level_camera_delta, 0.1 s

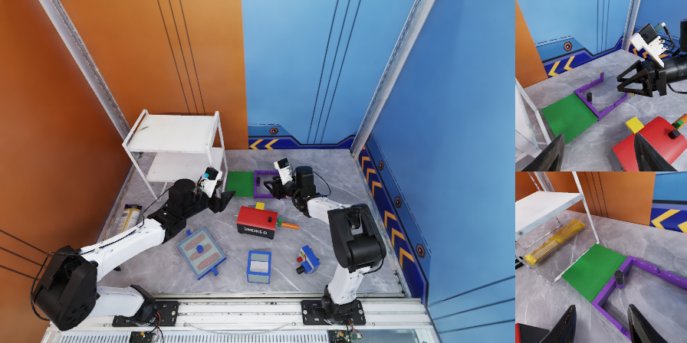R 50 739 570, -67 38 64, 73 23 64, 48. L -116 659 477, 65 31 69, 74 -4 -67, 65. Camera 879, 0 76 64, 100 1 0

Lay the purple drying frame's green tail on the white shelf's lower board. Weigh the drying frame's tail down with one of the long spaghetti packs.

R494513515505496491501 L459512475491494503501
